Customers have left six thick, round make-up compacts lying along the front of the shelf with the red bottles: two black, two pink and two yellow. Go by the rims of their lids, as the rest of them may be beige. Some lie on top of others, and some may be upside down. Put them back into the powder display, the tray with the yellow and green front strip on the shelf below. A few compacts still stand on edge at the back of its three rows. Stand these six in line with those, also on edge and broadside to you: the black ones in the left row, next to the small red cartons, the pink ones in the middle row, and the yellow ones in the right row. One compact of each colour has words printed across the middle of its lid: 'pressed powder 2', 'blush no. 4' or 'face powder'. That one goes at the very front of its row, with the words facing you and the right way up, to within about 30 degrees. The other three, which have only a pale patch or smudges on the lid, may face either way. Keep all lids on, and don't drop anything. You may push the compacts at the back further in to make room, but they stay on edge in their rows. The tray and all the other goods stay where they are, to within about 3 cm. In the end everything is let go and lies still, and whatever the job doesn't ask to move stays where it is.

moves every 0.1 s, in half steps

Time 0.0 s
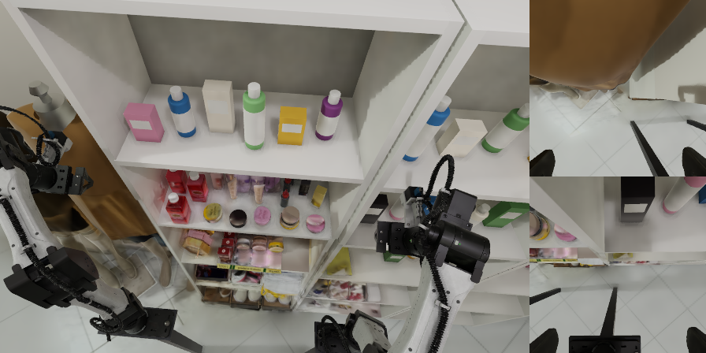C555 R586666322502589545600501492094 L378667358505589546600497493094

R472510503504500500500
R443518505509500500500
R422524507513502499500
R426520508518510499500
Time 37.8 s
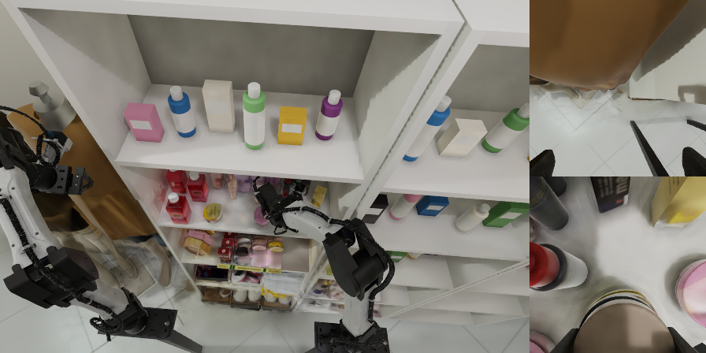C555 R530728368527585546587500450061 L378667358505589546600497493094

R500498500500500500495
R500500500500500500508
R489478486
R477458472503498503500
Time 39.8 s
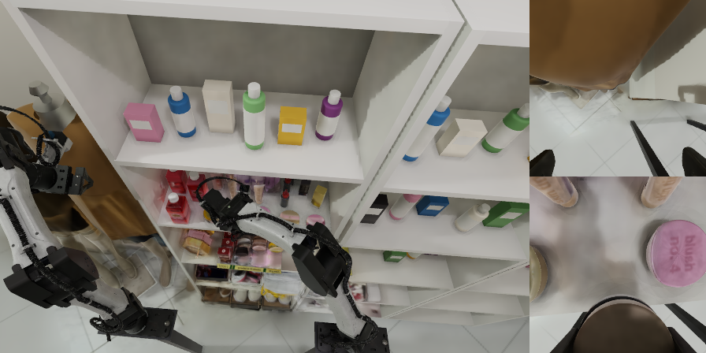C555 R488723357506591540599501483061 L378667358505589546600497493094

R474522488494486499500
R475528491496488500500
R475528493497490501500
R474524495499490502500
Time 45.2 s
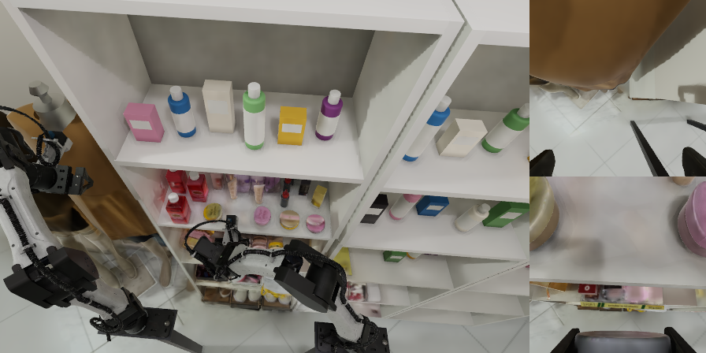C555 R483736347506573568600494497061 L378667358505589546600497493094

R501404551555508510500
R494414537540506509500
R490420526527506512500
R494430519522506510500
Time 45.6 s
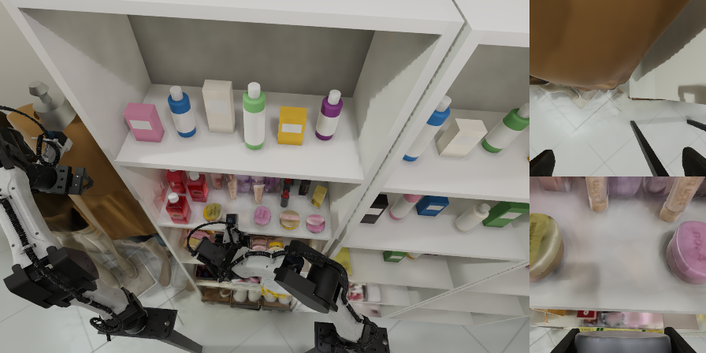C555 R484732352507561579600495496061 L378667358505589546600497493094

R495436515517504510500
R496438514517504510500
R495444511513504510500
R497462507510504507500
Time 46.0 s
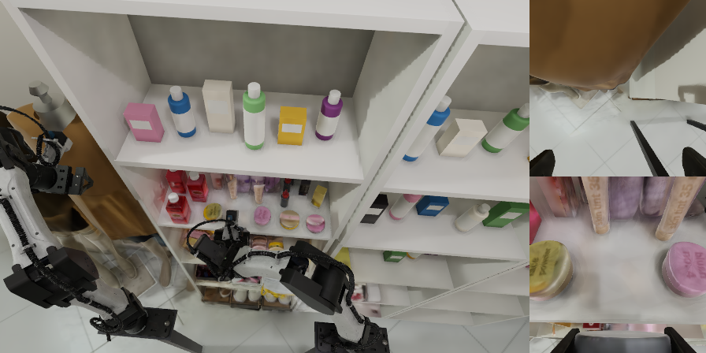C555 R483726353506556582600498494061 L378667358505589546600497493094

R498486504
hold
R496502500
R496504500
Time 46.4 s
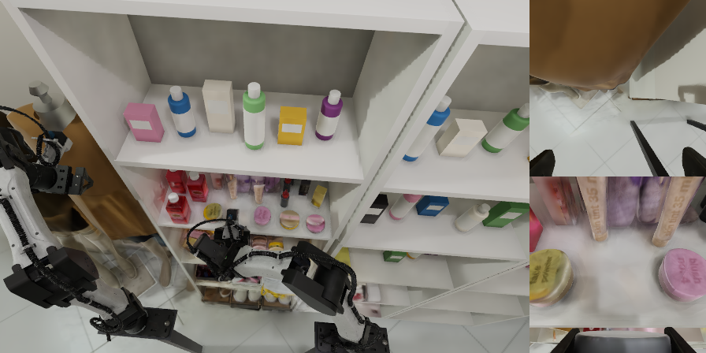C555 R484724354506554584600499493061 L378667358505589546600497493094

R496504500
R496504500
R496504498
R498506499
R501508498
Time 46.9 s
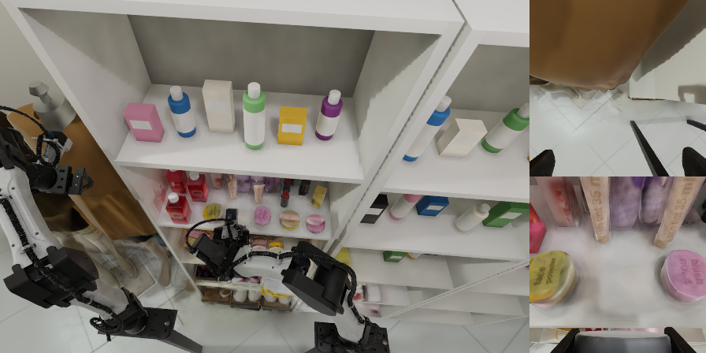C555 R483723354506554584600500493061 L378667358505589546600497493094

R503508499
R503508499
R503508499
R503508499
R503506499
R503506499
R501506498
R501508498
R507514527511500496500
R514522557522500490500
R518526563525502489500
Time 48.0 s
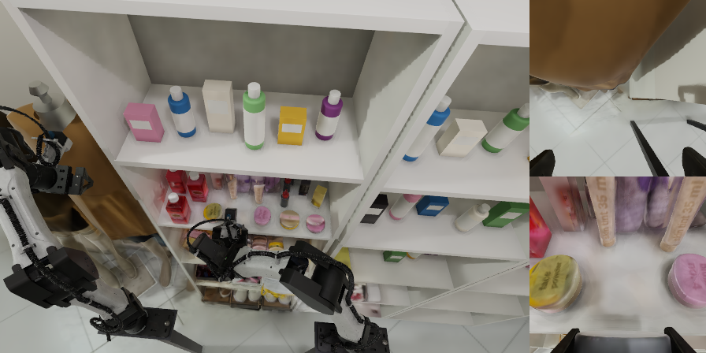C555 R482725356505550586600501494061 L378667358505589546600497493094

R525526580536502488500
R520512592546502490500
R513504592553500493500
R510500586557500495500
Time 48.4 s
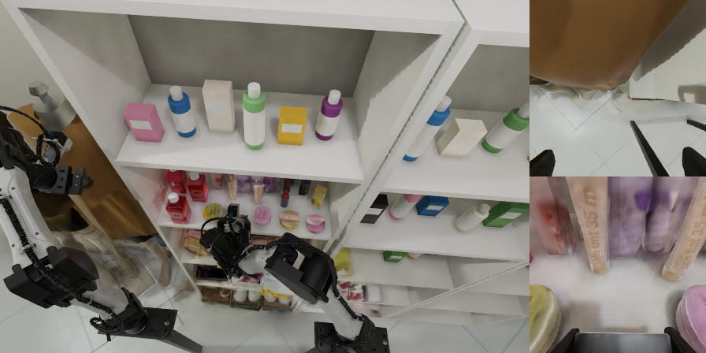C555 R484729367507535593600498493061 L378667358505589546600497493094

R509502563544498496500
R508508545533498495500
R508514526518496495500
R509520515510496493500
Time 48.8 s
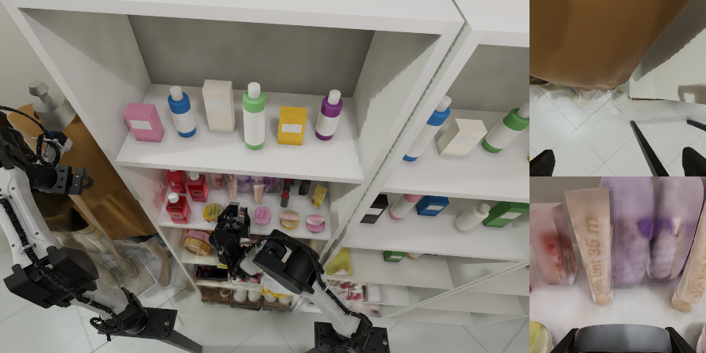C555 R483729375507516599600502493061 L378667358505589546600497493094

R507522503501496492500
R505526494500496491500
R502516486497496492500
R501504478495496496500
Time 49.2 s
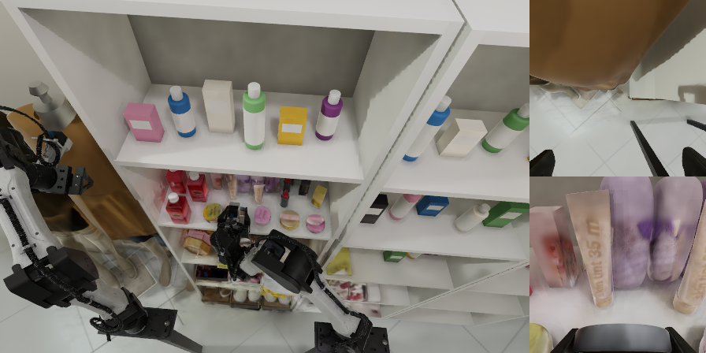C555 R483729375507513599600502493061 L378667358505589546600497493094

R504510476491496496500
R505516469487496494500
R503520469481496494500
R501526470476494494500
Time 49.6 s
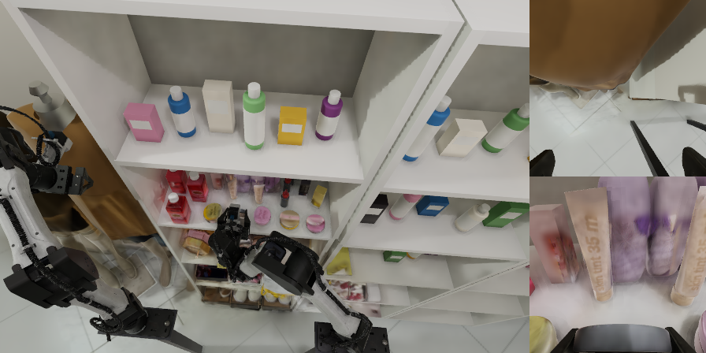C555 R483729373507516598600505492061 L378667358505589546600497493094

R502528472473494492500
R501532474471494491500
R503530479469494490518
R504530486469492490518
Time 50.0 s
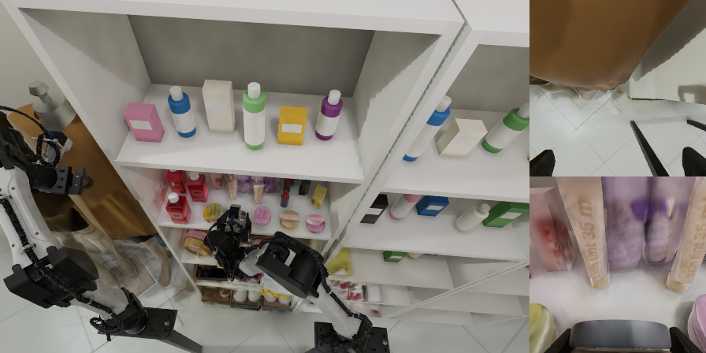C555 R484732371508526596600502491072 L378667358505589546600497493094

R506522492461492493511
R502498501457494503500
R499488502449496506500
R506492501445498506500
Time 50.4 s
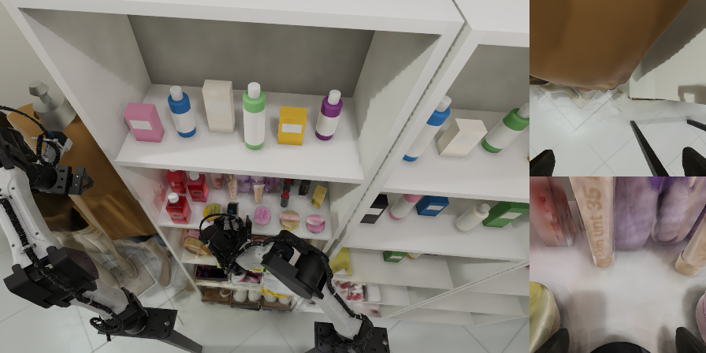C555 R482734370506540591600500493078 L378667358505589546600497493094

R514504498439498503500
R518514490436498502500
R518518484434496501500
R518518480434498501500
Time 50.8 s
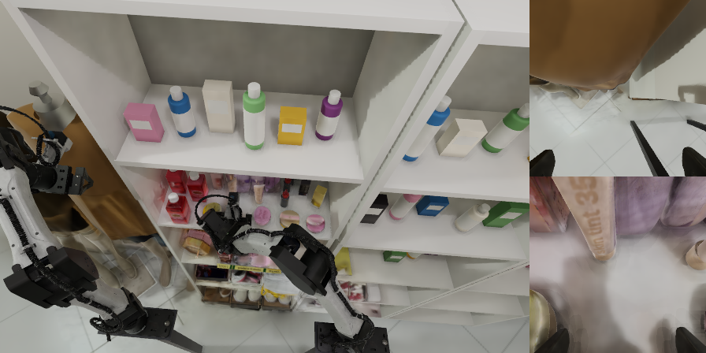C555 R482734372505565576600501493078 L378667358505589546600497493094

R517514477438498501500
R517514477441498500500
R520522476455496497500
R522534475466498493500
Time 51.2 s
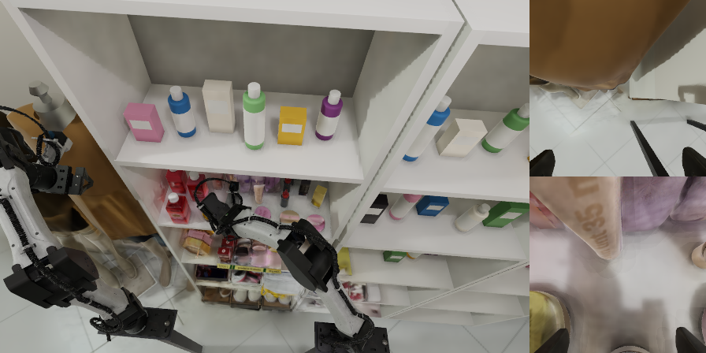C555 R481731372501578562600504493078 L378667358505589546600497493094

R525542474474498490500
R520536480481498494500
R514526489486500496500
R512522492488500497500
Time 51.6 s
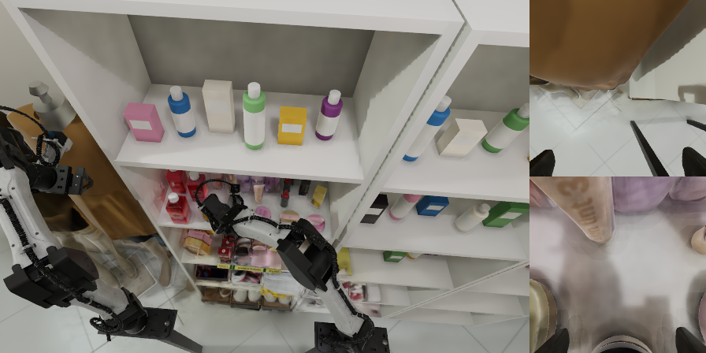C555 R482734369502582557600502494078 L378667358505589546600497493094

R513518495491500496500
R510514498495500498500
R504504500
hold
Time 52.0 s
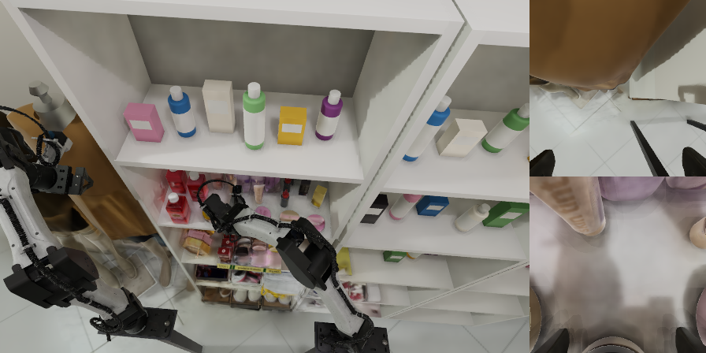C555 R484736369503584554600500494078 L378667358505589546600497493094

hold
hold
R492496490500504500500
R487494481498508499500
R484492482500510500500
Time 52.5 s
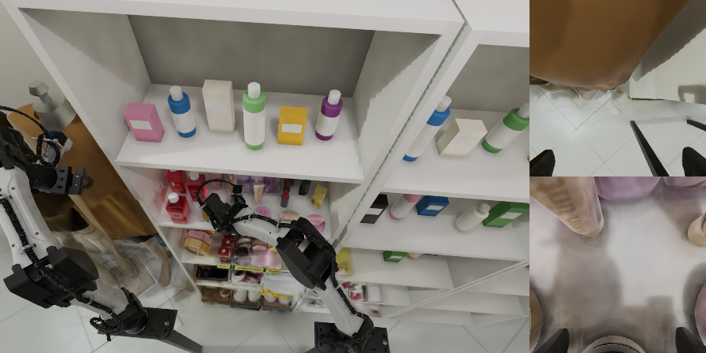C555 R483735369504584553600501491078 L378667358505589546600497493094

R487496476498514499500
R489500471499518497500
R492502470497520497500
R498500479500516496500
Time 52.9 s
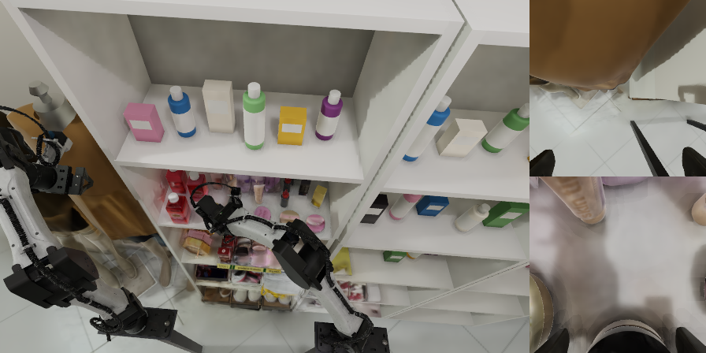C555 R481736366507586551599502484078 L378667358505589546600497493094

R505500480502516496500
R507500479502518495500
R504500477502520495500
R500498480502516495500
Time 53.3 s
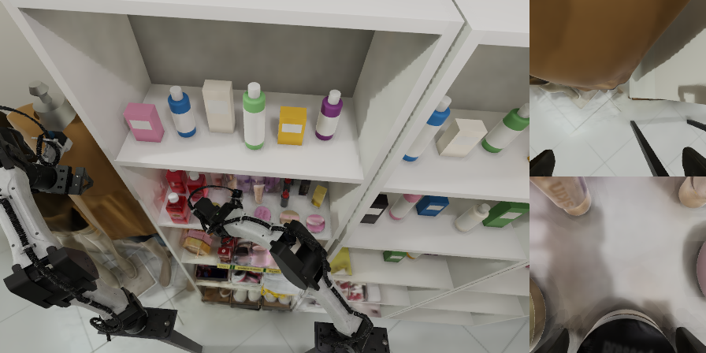C555 R481736364511587549597502475078 L378667358505589546600497493094

R503498484502514495500
R507498490504510495500
R505496494504506495500
R505496494505502494500
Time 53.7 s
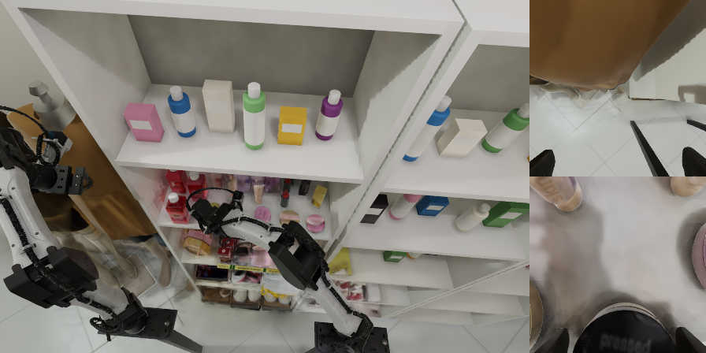C555 R482736363513587548596502471078 L378667358505589546600497493094

R502498495505500494500
R502498495504500495500
R500498496
hold
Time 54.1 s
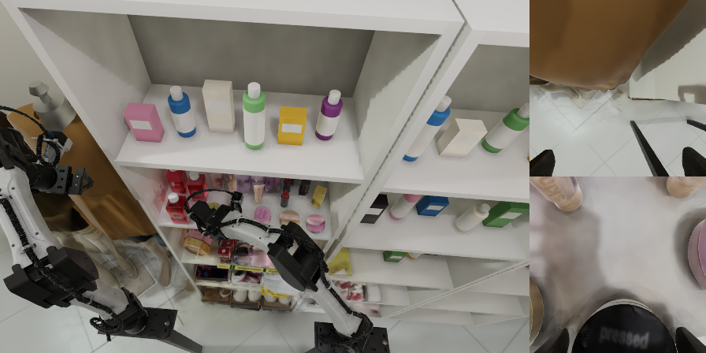C555 R482736362514586549596501471078 L378667358505589546600497493094

hold
hold
hold
hold
R503502499498512499500
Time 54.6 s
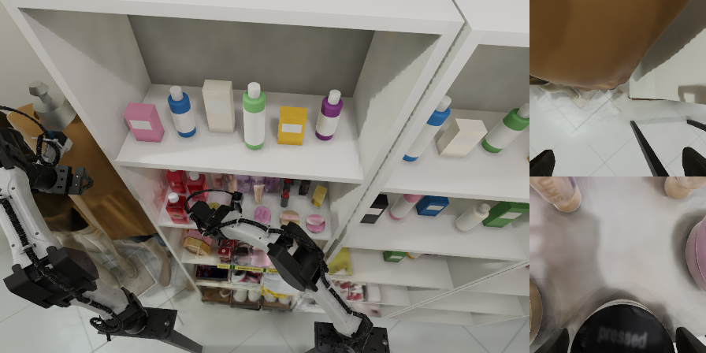C555 R482736362515586550596501470078 L378667358505589546600497493094

R501502498498524499500
R501502498500534500500
R502498495500540500500
R509498491499542497500
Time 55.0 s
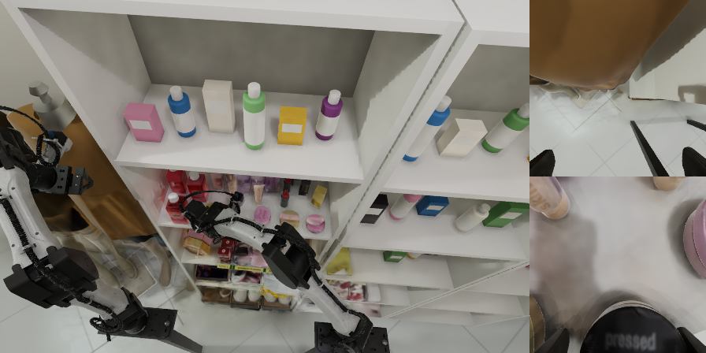C555 R480736363522586547590502456078 L378667358505589546600497493094

R511496490499544497500
R517498488497546497500
R520500485495546496500
R520500485496534494500
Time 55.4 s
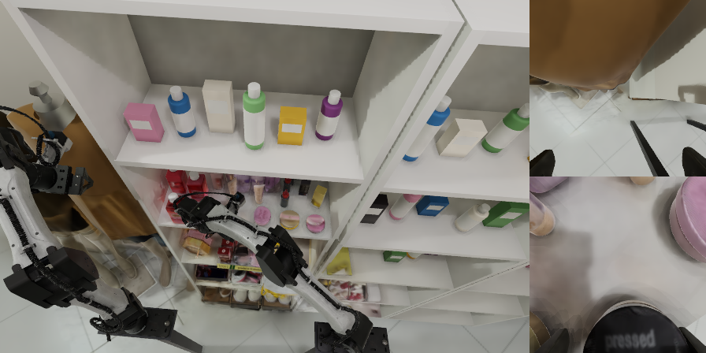C555 R479736363530586543578504438078 L378667358505589546600497493094

R523500482494520493500
R524500480494510493500
R517498486496506494500
R513498491495504496500
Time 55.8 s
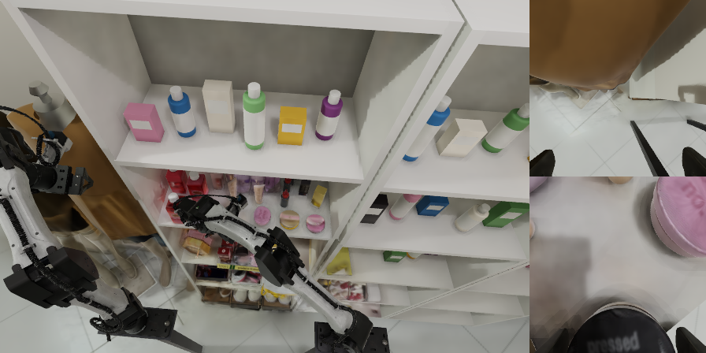C555 R481737362534585540574502433078 L378667358505589546600497493094

R510496492
R505496494
R502496496
hold
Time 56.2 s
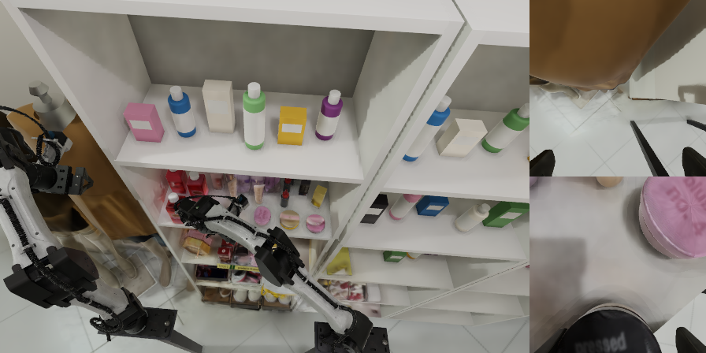C555 R483736361536585538574499432078 L378667358505589546600497493094

hold
hold
hold
hold
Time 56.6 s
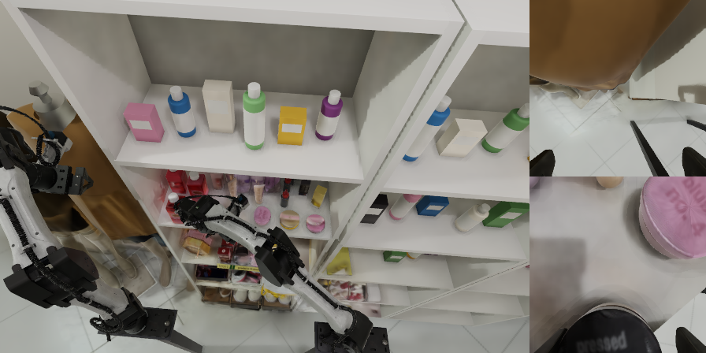C555 R482736361536585538574499432078 L378667358505589546600497493094

hold
R488502501
R479502502
R485504500498498499495
R500514489494498493495
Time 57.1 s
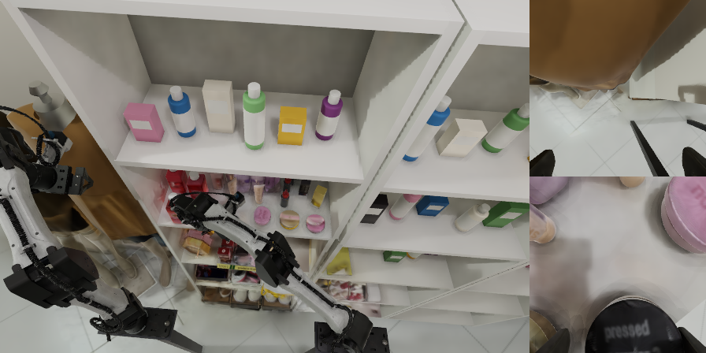C555 R478734363531586541574505433077 L378667358505589546600497493094

R516516485492500490495
R511516490494500493495
R510514492496500494495
R508514493496500494495
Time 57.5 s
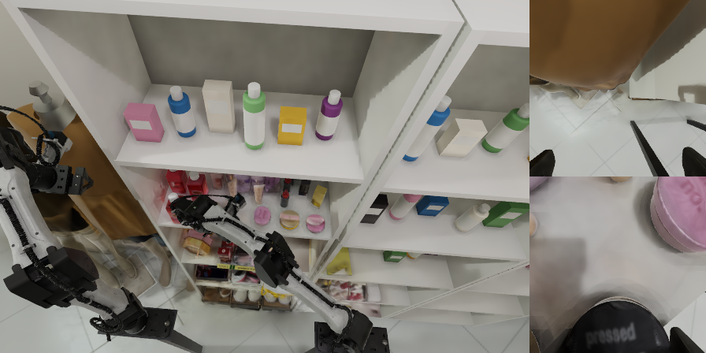C555 R480736362535585539574500433069 L378667358505589546600497493094

R501502498498500499495
R497496501501500503495
R503502499498500499495
R503506497499500497495
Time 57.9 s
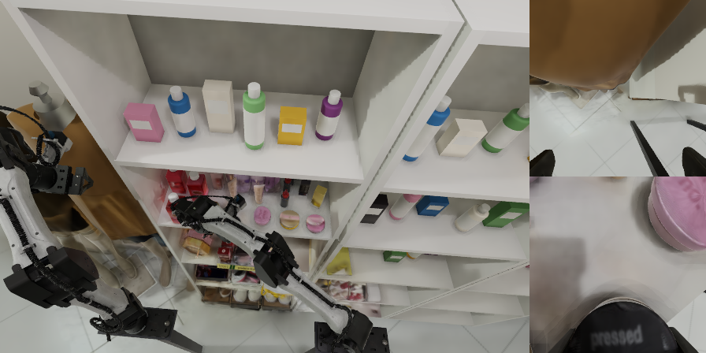C555 R480737361536585538574499433063 L378667358505589546600497493094

R497496501501500503495
R497496501501500503495
R497496501501500503495
R497496501501500503495
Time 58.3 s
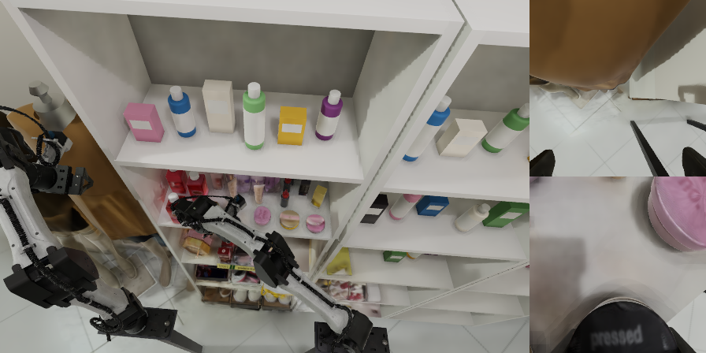C555 R480737361536585538574499433060 L378667358505589546600497493094

R497472501497490507508
R497450503492478512500
R497448503487466514500
R484448510486458520500
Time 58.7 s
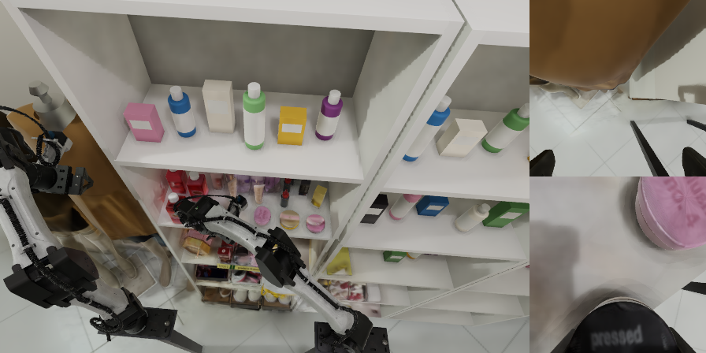C555 R483735357534588534580493440060 L378667358505589546600497493094

R477450518487454523500
R476454524487452525500
R478462521486450522500
R478466514486450522500
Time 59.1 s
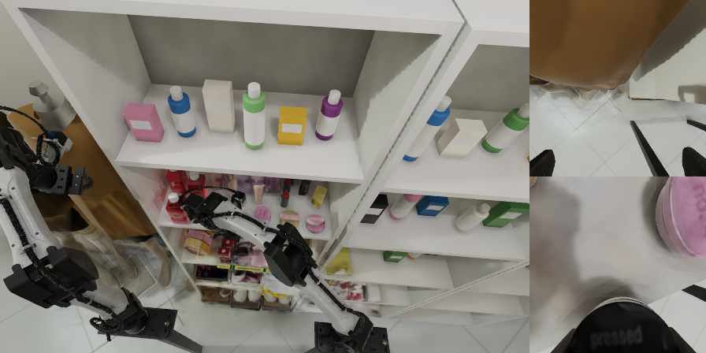C555 R482733356522593528591491459060 L378667358505589546600497493094

R476466509486448522500
R473466506486448522500
R474470510490456522500
R476474515495466522500
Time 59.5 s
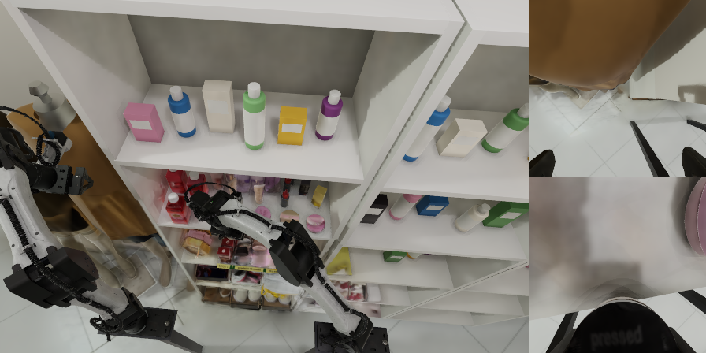C555 R482733353513597520597492479060 L378667358505589546600497493094

R477480516498472519500
R479482517498476519500
R478478519501480518500
R479474521503486517500
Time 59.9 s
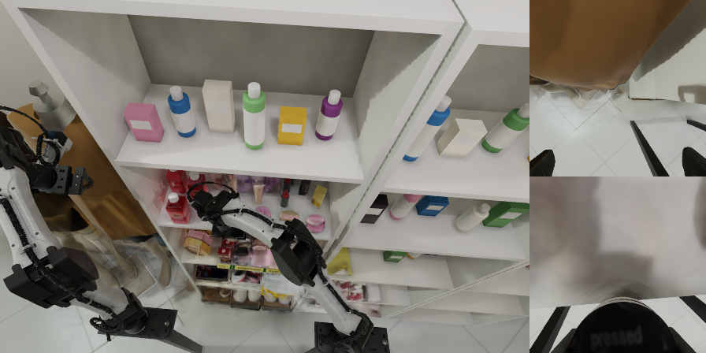C555 R482735353509598517599493488061 L378667358505589546600497493094

R479476521506490516500
R479476521506492516500
R481476522506494516500
R481476522506496516500
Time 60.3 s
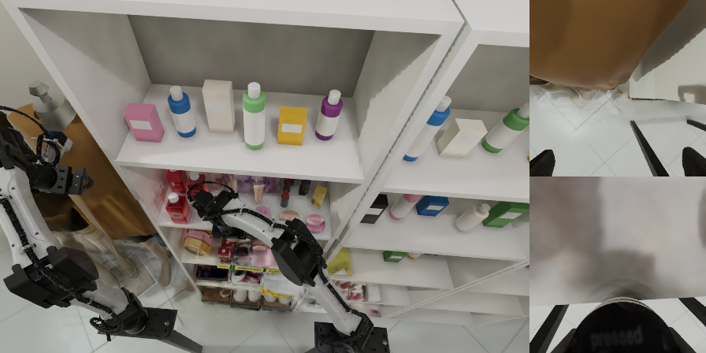C555 R481735353508598516599494491061 L378667358505589546600497493094

R481476522506496516500
R485476519508496512500
R491478516507498510500
R495482511505500504500
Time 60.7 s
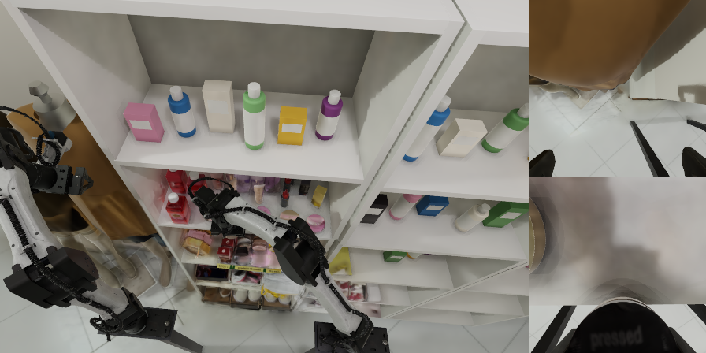C555 R479733354502598518600499493061 L378667358505589546600497493094

R498490505
hold
hold
hold
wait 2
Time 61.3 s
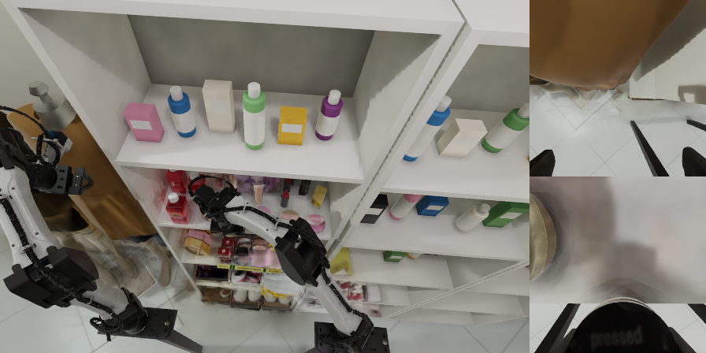C555 R478731355500598519600501493061 L378667358505589546600497493094

hold
R505506498
R505506498
R505506498
R505506498
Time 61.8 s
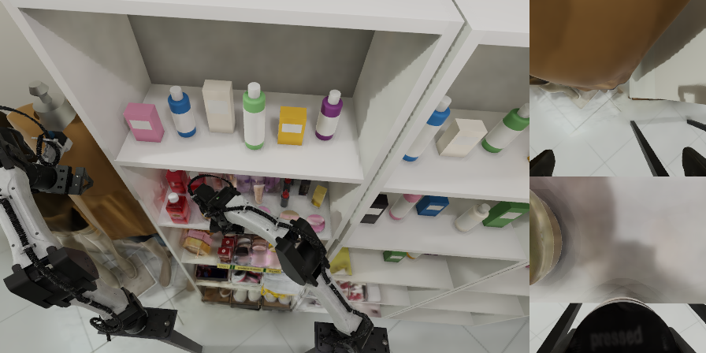C555 R478730356500598519600502493061 L378667358505589546600497493094

R506508496
R506508496
R505508498
R505508498
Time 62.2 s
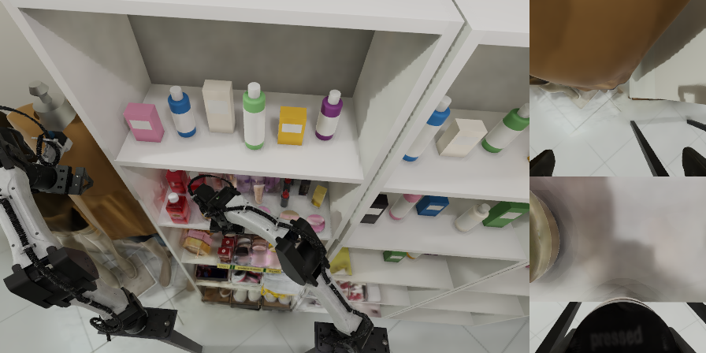C555 R478730355500598519600501493061 L378667358505589546600497493094

R503508499
R503508499
R503522499
R503534497
R500538491
R493536490
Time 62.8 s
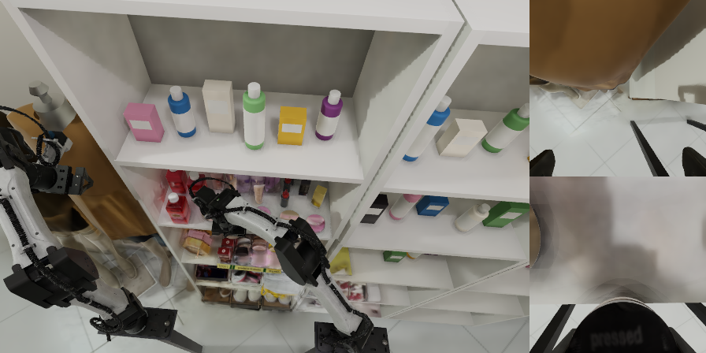C555 R480733354503598517600498493061 L378667358505589546600497493094

R485532489503498503500
R483532490504498506500
R483536488
R486538487
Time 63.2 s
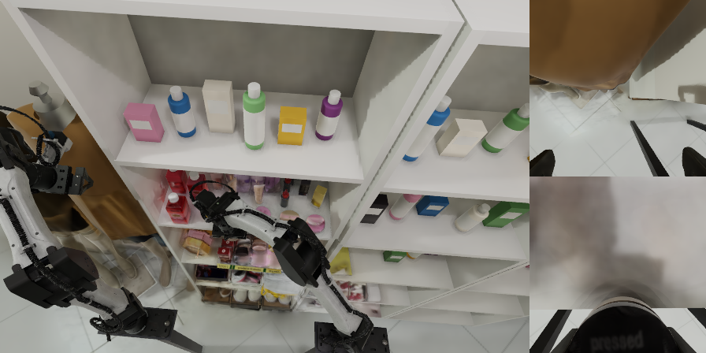C555 R480736354503598519600498493061 L378667358505589546600497493094

R489548486498500504500
R491556485
R491562487497502501500
R493574486496502500500
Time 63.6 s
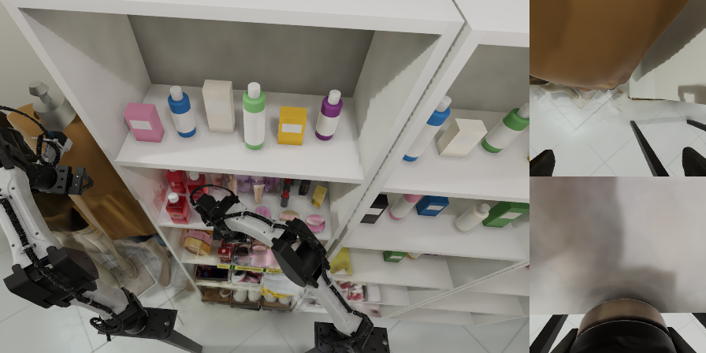C555 R481739352504598519600498494061 L378667358505589546600497493094

R493572490
R493574490
R493574492
R493572492
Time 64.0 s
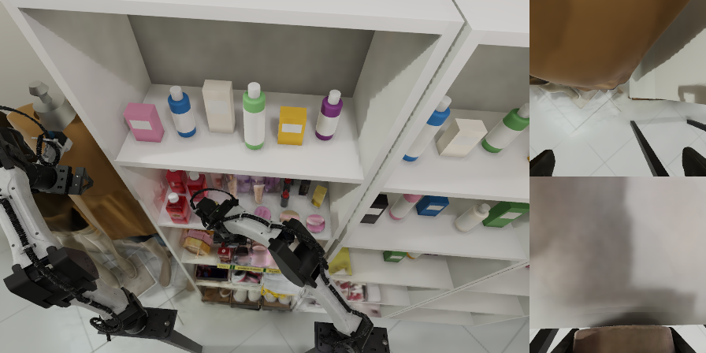C555 R481744351505598518600496493061 L378667358505589546600497493094

R491564491
R486554492
R484542491501500507500
R483532488503500508500
